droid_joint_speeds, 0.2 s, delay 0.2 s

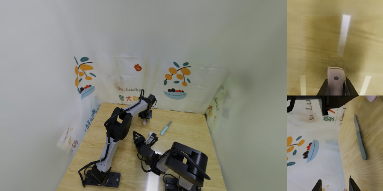R joints 64 98 18 68 30 95, 240 68 107, 82 54 -19, -15 -12 -98, 36. L joints -29 131 105 -58 -2 -29, 412 11 32, 12 -1 -99, 1 -100 1, 23. Camera -67 3 838, 67 4 -74, 8 -100 2

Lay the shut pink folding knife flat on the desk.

[0.00, 0.00, 0.00, 0.01, 0.00, 0.00, 0.61, -0.01, 0.02, 0.01, -0.01, 0.00, 0.00, 0.87]
